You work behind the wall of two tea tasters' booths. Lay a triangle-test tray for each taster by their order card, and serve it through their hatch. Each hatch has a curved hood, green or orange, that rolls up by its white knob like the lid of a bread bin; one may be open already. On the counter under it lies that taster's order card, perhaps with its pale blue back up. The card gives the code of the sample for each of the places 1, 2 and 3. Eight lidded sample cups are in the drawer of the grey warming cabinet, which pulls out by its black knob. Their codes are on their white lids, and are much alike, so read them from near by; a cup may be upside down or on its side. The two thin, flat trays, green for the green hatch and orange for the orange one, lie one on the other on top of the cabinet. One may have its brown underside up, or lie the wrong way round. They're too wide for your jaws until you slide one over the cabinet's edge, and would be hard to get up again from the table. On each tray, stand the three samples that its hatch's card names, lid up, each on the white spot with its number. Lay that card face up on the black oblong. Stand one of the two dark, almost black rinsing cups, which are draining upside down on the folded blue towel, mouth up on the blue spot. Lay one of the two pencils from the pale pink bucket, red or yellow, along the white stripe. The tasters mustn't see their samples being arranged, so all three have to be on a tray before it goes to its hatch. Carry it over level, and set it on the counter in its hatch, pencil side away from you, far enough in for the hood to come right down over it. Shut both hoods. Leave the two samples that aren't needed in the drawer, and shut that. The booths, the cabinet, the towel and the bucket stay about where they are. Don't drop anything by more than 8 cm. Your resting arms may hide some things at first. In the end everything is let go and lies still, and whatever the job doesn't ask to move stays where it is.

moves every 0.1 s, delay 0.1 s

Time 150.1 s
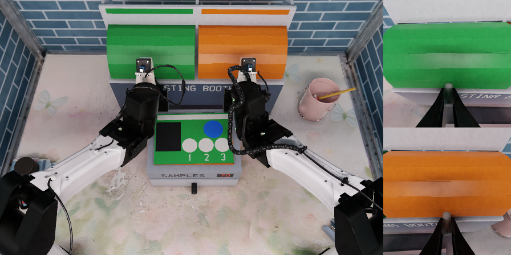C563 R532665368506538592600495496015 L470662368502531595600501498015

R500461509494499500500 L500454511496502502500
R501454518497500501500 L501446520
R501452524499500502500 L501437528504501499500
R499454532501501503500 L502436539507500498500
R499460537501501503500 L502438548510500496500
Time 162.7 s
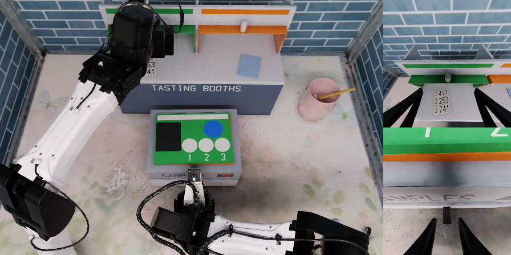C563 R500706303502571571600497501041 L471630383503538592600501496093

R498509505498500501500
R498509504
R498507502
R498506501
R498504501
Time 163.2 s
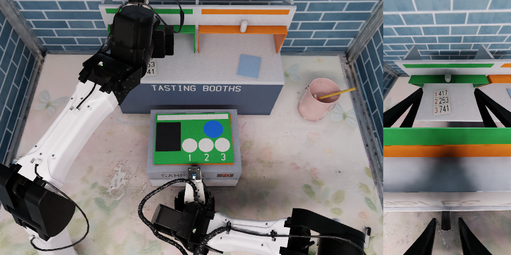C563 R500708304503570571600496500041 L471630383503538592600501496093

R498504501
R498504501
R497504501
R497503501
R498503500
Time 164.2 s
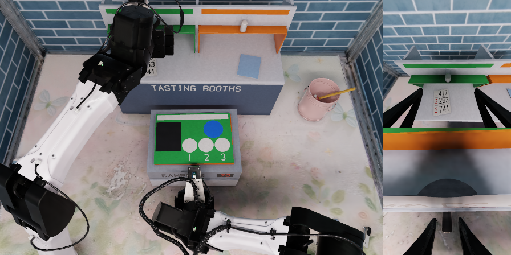C563 R500709304501572569600497501041 L471630383503538592600501496093

R500499500500500499495
R500499500500500499495
R500499500500500500494
R499499500500500500494
R499499500500500500494
R499499500500500500494
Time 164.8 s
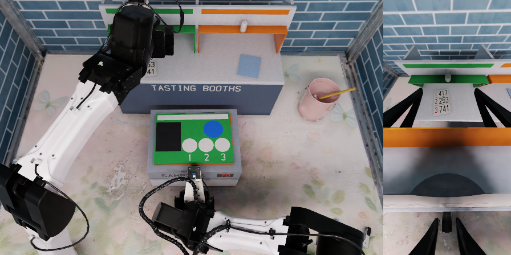C563 R500710304502572569600497501031 L471630383503538592600501496093

R500499500500500500494
R500499500500500500494
R499499500500500500494
R499499500500500500494
R499499500500500500494
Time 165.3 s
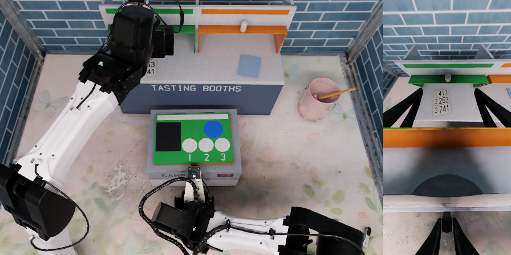C563 R500709304502572569600497501021 L471630383503538592600501496093

R500500500500500500494
R500500500500500500494
R499500500500500500494
R499500500500500500495
R499500500500500500495
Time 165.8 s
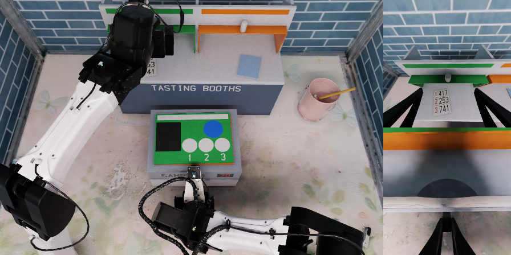C563 R500709304502572569600497501016 L471630383503538592600501496093

R499500500500500500507
hold
R500500497
R501500493501501501500
R503500485
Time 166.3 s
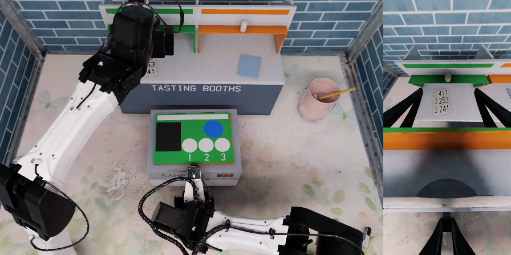C563 R500709304502572569600497500016 L471630383503538592600501496093

R505501477500502500500
R506501467
R507501461500503500500
R507501455499503501500
R507501452499503501500
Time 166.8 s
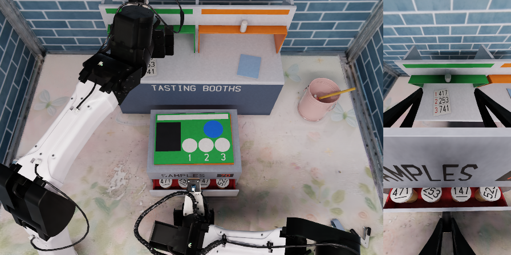C563 R500709295503571570600495500016 L471630383503538592600501496093

R507500453499502501500
R506500458499502501500
R505500467499502501500
R504500474
R503500478
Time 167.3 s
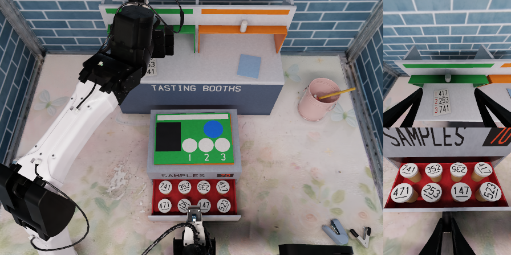C563 R500709279502571570600497500016 L471630383503538592600501496093

R503500480
R503500483
R502500486
R502500488
R502500488499501501500
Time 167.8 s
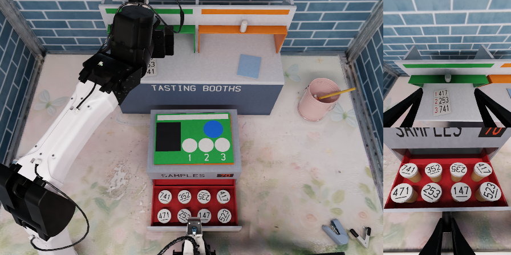C563 R500709272503571570600496500016 L471630383503538592600501496093

R502500489
R500500490
R499501491499500501500
R499500493
R499500495
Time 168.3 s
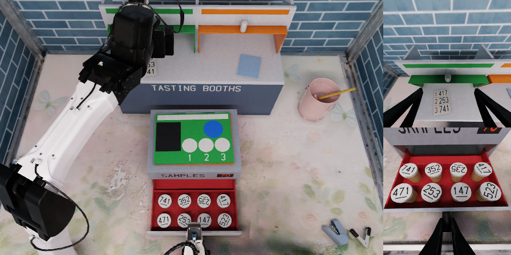C563 R500709270503571570600496500016 L471630383503538592600501496093

R499500496
R499501496
R499501496
R499500496
R499501496
R499500497
R499500498
hold
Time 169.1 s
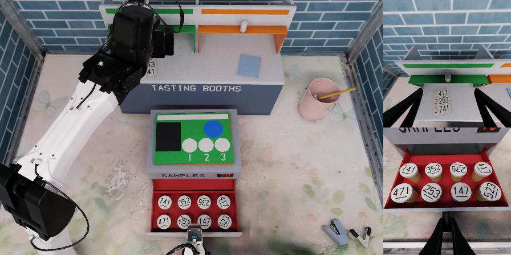C563 R500709269502571570600497500016 L471630383503538592600501496093

hold
hold
R499500499500500501530 L500500501500500500495
R499500499500500501530 L500500501500500500495
R501500501500500500517 L500500500500500500494
R505500504 L500500500500500499494
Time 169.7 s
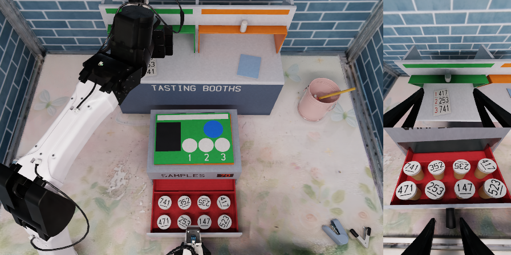C563 R498709267500573569600500500045 L471630383503538592600501496088

R506500505502500497500 L500499500500500499494
R506499504502500497500 L500499500500500500495
R505500503502500497500
R505500503502500497500
R505500503502499497500
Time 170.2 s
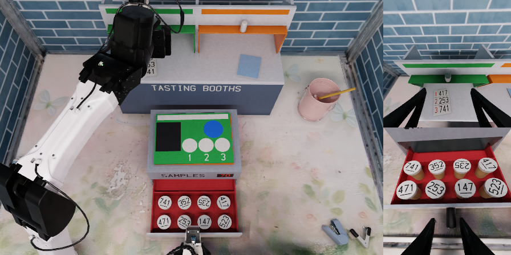C563 R498709267500573568600500500045 L471630383503539592600501496080

R505500503
R504500503
R506493501502500497500 L500501500
R507486499501500497500 L501504499500500499500
R509475498500499497500 L501510498
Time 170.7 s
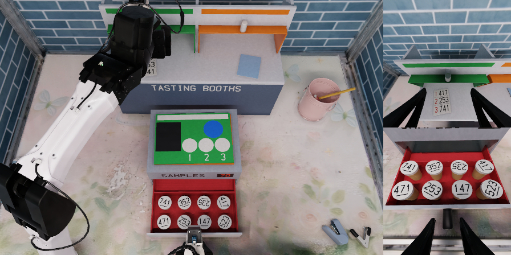C563 R499710268502572569600497501045 L471631383503539592600501496080

R509464498499498498500 L502517496500500498500
R508456501496496503500 L502523493499500498500
R508455504493494505500 L502519490500500497500
R514459509491493505500 L501513488502500496500
R523467513490493502500 L500508486503500495500
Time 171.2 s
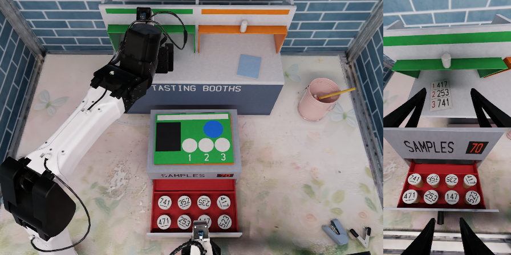C563 R504696269500573568600497504045 L472647382501548588600504497080

R528473513490492501500 L500507486503500495500
R527474512490491501500 L500508487503500496500
R518482506492492501500 L501500491504500496500
R514486505491491500500 L501492494505500496500
R514490504490489497500 L501482497506500496500
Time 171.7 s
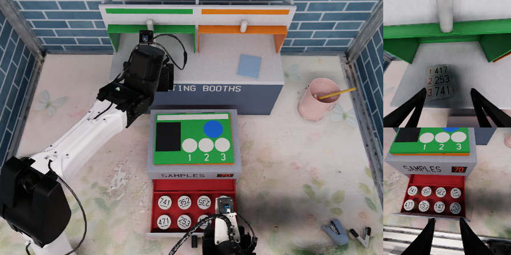C563 R515684276493578562600501509045 L471660377501553585600504497080

R517488508488488498500 L501479497506501496500
R518484510488487500500 L501480497506501497500
R516484511488485502500 L500481496505501497500
R514485512487483503500 L501482496505501497500
R510486514487482505500 L501482496505501497500
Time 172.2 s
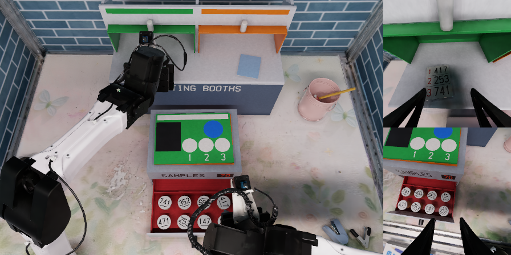C563 R525678283491584553599500516045 L471660377501552585600503497080

R506486516488480507500 L500482496505501497500
R501484521491481510500 L500481496505501497500
R496481527493482513500 L501481496505501497500
R487480521497484514500 L501482498505501497500
R483481525500485514500 L502488499503500498500
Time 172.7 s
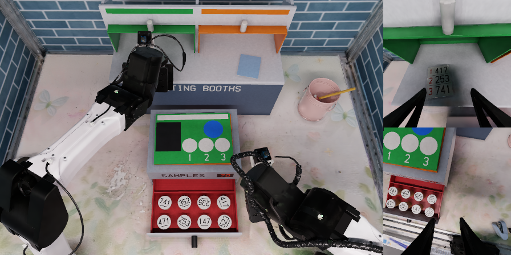C563 R537678293489592538597503522045 L471657376502550587600502497080

R482484526501486513500 L501498500
R486485530501490513500 L501504500
R485484529503491513500 L500505500
R483483526504490512500 L500505500
R483483525504491511500 L500505500
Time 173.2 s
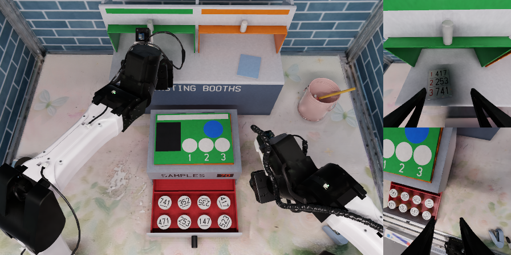C563 R540679301483594530596509527045 L471654376503547588600500497080

R484483524505493511500 L500505501
R484483522506494511500 L499505501
R485483519506494511500 L499504501
R485483520506495510500 L499504501
R484482519506495510500 L499504501
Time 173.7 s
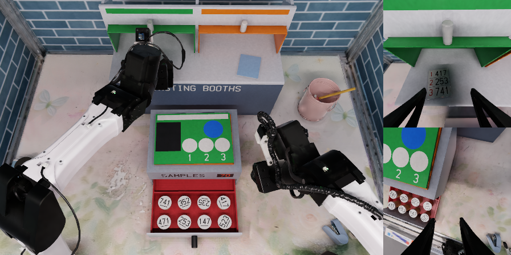C563 R541679305480594526595512530045 L471654376503548588600500497080

R485483518506496509500 L499504501
R486483518507497509500 L500503501
R486483516507498509500 L500502501
R485483515507498509500
R484483514507497509500 L500497501
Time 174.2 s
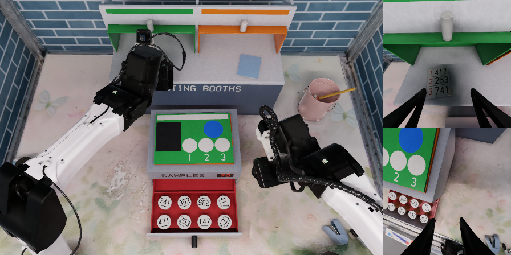C563 R542680307480595525595512530045 L471656376503549587600501497080

R484482514507497509500 L500497501
R484482514507497509500 L500497501
R484482513508497509500 L499498500
R487485511507498508500
R491490507505499505500
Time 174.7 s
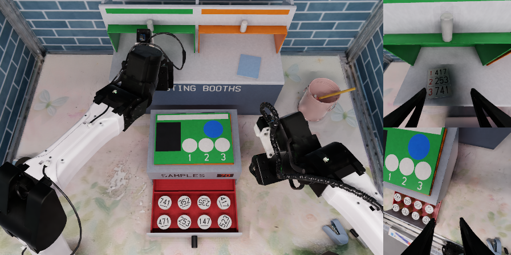C563 R539677309476593528594515531045 L471656376503549587600501497080

R495493504503499503500
R498495502
R499497501
hold
hold
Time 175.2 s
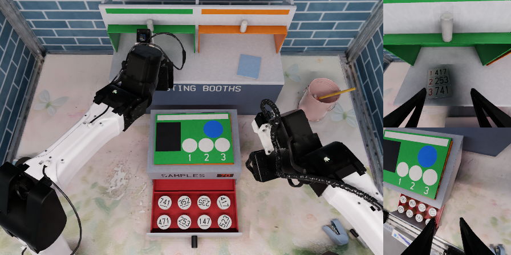C563 R537676311472591530593517533045 L471656376503549587600501497080

hold
L497501503501498500500
L494503506501496500500
L488509512501492499500
L485515516501489499500
L486515516501490499500
L487514515502491499500
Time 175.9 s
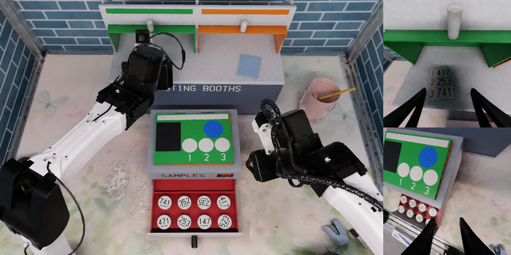C563 R537675311472591531593518533045 L469659378497549587600501502080

L489509513503493499500
L491507513503494498500
L493507510502496499500
L494509508501497499500
L496509507
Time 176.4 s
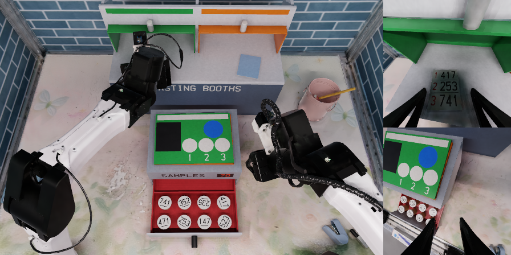C563 R537675311472591531593518533045 L467663381492548587600500509080

L496511506
L496514505
L495517504
L494519502497498501500
L494517501497498501500
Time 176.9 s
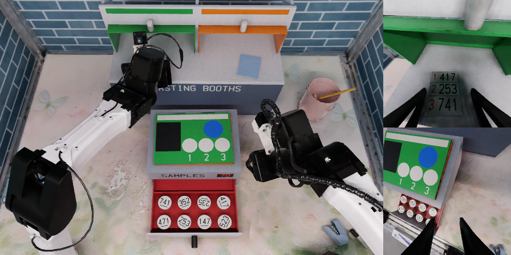C563 R537675311472591531593518533045 L467664383492547588600499509080

L494515501498498501500
L494512501
L495512501
L495511501
L495511501
L496510501
L497509500
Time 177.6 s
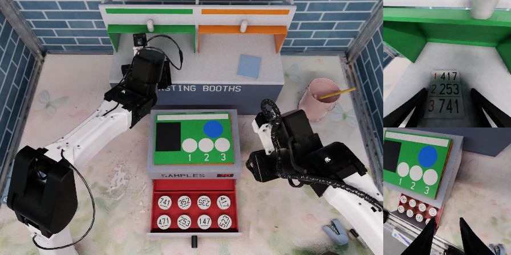C563 R537675311472591530593518533045 L466665383491547588599499511080

L497509499
L498509498497500501500
L498509498497501501500
L499509498496501501500
L499509498496501501500
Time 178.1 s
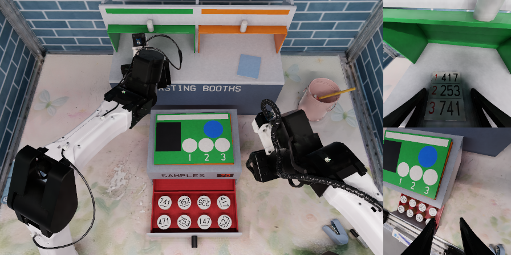C563 R537675311472591530593518533045 L466665384490546588599499512080

L499509498496501501500
L499509498496501501500
L499508498496501501500
L499508498497500501495
L499508498497500501495
L500508497497501501494
L501508497497501501494
L502508497497501501494
